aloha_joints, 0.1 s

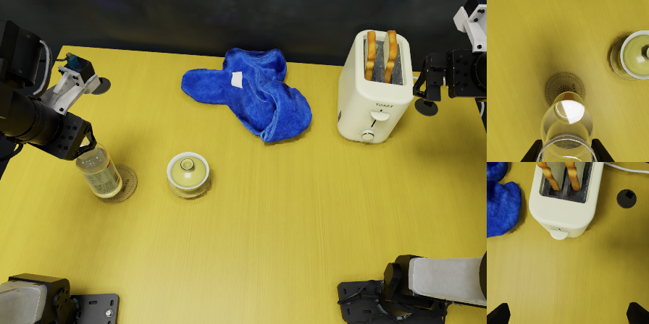R joints -14 77 97 -84 -7 -10, 274 -358 301, 46 1 -89, -3 -100 -3, 95. L joints -10 70 72 -71 6 17, 255 249 213, 35 -16 -92, -47 -88 -3, 40. Camera -83 3 710, 50 -5 -87, -5 -100 3
[-0.173, 1.222, 1.261, -1.232, 0.099, 0.302, 0.42, -0.238, 1.340, 1.689, -1.459, -0.114, -0.182, 1.00]

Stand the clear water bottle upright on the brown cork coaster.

[-0.110, 1.283, 1.229, -1.142, 0.180, 0.411, 0.37, -0.238, 1.340, 1.689, -1.459, -0.114, -0.182, 1.00]
